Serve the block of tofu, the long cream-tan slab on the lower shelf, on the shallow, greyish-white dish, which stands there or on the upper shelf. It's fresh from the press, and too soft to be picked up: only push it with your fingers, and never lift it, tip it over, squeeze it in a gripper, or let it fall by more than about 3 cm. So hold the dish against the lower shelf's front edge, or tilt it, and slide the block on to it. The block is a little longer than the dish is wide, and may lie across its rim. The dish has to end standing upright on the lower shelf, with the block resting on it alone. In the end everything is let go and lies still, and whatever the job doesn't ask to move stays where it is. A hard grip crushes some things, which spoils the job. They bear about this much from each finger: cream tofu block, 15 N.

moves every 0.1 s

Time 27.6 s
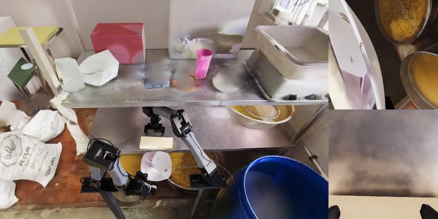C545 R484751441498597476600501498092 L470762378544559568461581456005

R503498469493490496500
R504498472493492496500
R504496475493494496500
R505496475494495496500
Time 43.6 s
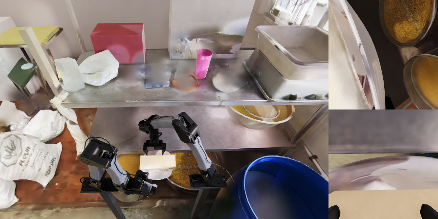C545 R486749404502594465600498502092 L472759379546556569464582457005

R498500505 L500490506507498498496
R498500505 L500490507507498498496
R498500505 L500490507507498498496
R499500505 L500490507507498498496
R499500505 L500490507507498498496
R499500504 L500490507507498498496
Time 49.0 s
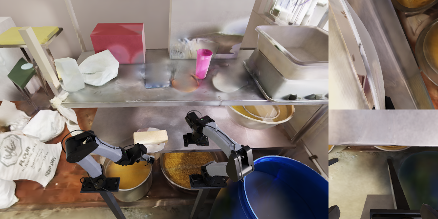C545 R545721405500599517600499505092 L461745416523561576460577450005

L548478534501509481496
L546481535502509481496
L545484533502510481496
L546484530502511481496
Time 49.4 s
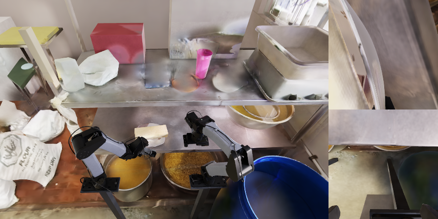C545 R545721405500599517600499505092 L462746426520561577463577448005

L544488525502512482496
L543493518502513483496
L543493513502514483496
L542496509501514484496
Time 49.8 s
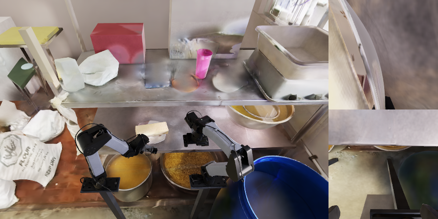C545 R545721405500599517600499505092 L463747432520559578466579449005

L540498506499515485496
L538500504498515486496
L537500503497515487496
L536502500496514488496
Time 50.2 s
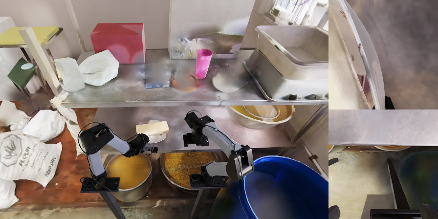C545 R545721405500599517600499504092 L464747433521558579467580449005

L535505498495514489496
L534508497493514489496
L533508496493514489496
L532508495494515490496
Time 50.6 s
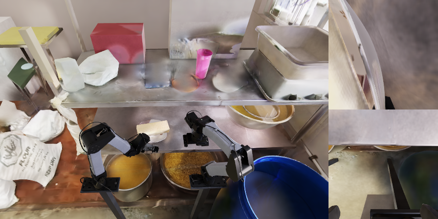C545 R545721405500599517600499504092 L465747434521558579468580449005

L531507494494515490496
L531507494494515490496
L531507494494515490496
L531507494494515490496
L530507493494515491496
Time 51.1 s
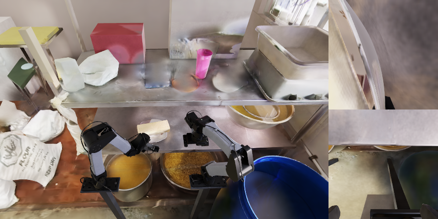C545 R545721405500599517600499504092 L467748435522558579470581449005

L527505491494514492496
L524505489494514493496
L522504489494513494496
L520504489494511494496
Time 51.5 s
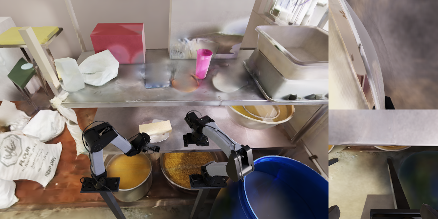C545 R545721405500599517600499504092 L469749435528558577470581450005

L516503490494509495496
L513503491495508496496
L509503493496506497496
L507503494497505498496
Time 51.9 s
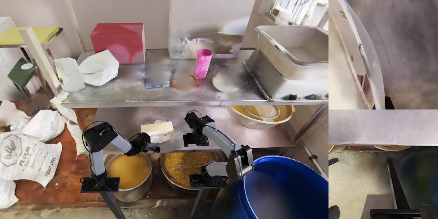C545 R545721405500599517600499504092 L471749434532559574469581450005

L505503495497503499496
L503503496498502499496
L501503497
L500502497
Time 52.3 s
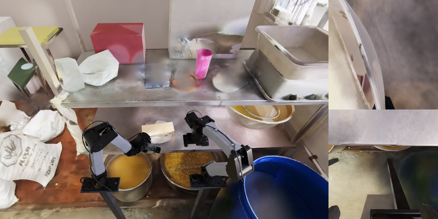C545 R545721405500599517600499504092 L472749434535559573469581450005

L499502498
L499502498
L498502498
L499502498
L498502498
L498502499
L498502499
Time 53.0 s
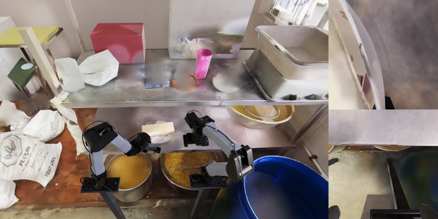C545 R545721405500599517600499504092 L473749434535559573469581449005

L498502498
L498503498499500501514
L498504497499500501514
L496503497499499501513
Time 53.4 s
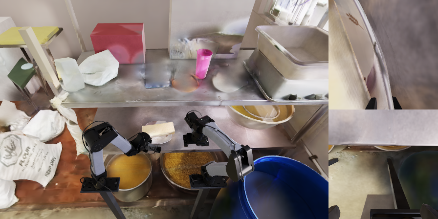C545 R545721405500599517600499504092 L474748434538558572472582450017

L492505496499499504500
L489503493499499505500
L487500488499499506500
L482494480499499506500
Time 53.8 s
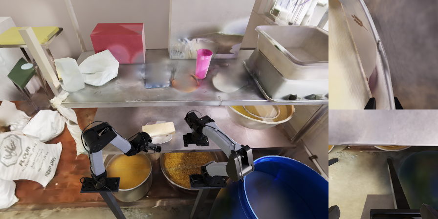C545 R545721405500599517600499504092 L475746433540556572474583450019

L477491472499498507500
L471492468498498509508
L466496468497496511508
L461500469496494514521
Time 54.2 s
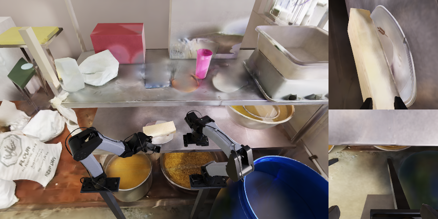C545 R545721405500599517600499504092 L476732426548548573481587455030

L456507468495493517517
L450519465492493522526
L447526465491493524517
L450535475491493525509
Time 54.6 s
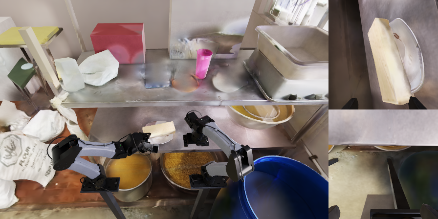C545 R545721405500599517600499504092 L475721418551545573486589456059

L454543484492493526500
L459549492493493526500
L462548493494493525500
L465544494495494523500
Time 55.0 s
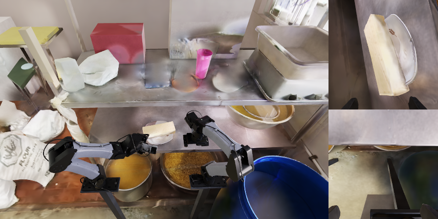C545 R545721405500599517600499504092 L472721416549548573484587454059

L466543494495495522500
L469539495495495521500
L475531495496497517500
L482522496497498513500
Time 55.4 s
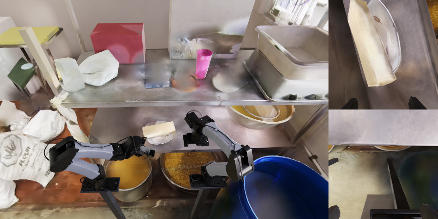C545 R545721405500599517600499504092 L466728415540555574476584451059

L487515496497499510500
L492510497498500507500
L496506498498501505500
L500502499
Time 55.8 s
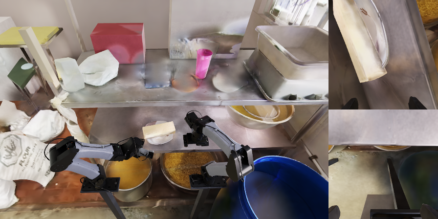C545 R545721405500599517600499504092 L463732414535559573470581449059

hold
L503498500
L503496500
L504496501
L504496501
L504496501
L504496501
L503496501
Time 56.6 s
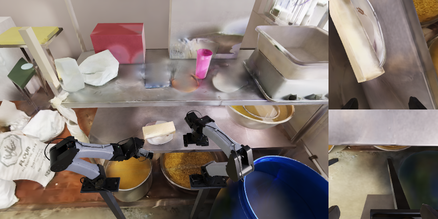C545 R545721405500599517600499504092 L463732414534560573469580449059

L503496500
L503498500
L502498500
hold
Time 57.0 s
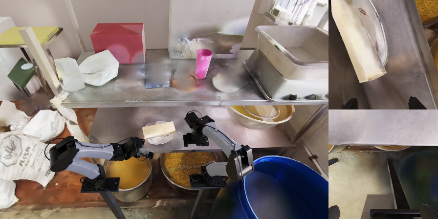C545 R545721405500599517600499504092 L463731414534560573469580449059

hold
hold
hold
hold
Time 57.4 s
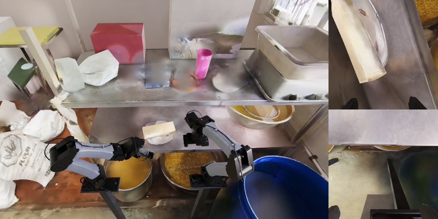C545 R545721405500599517600499504092 L463731414535560572469580449059

hold
hold
hold
hold
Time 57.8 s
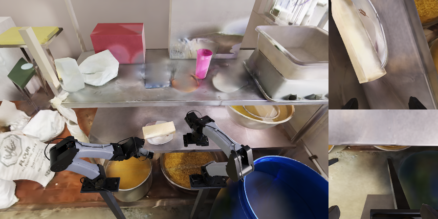C545 R545721405500599517600499504092 L463731414535560572469580449059

hold
hold
hold
hold
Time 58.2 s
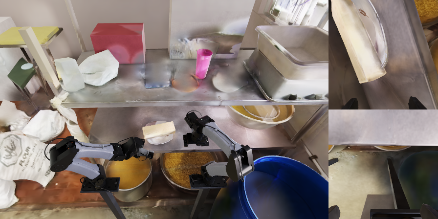C545 R545721405500599517600499504092 L463731414535560572469580449059

done
